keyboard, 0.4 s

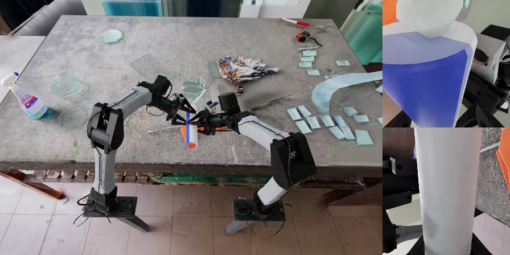R 6 722 473, -90 43 8, 42 90 -16, 43. L -3 718 512, 89 33 -32, 40 -90 18, 73. Camera 894, 0 84 54, 100 0 0

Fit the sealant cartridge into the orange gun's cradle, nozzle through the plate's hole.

R> x15 L> a5 r1 w2
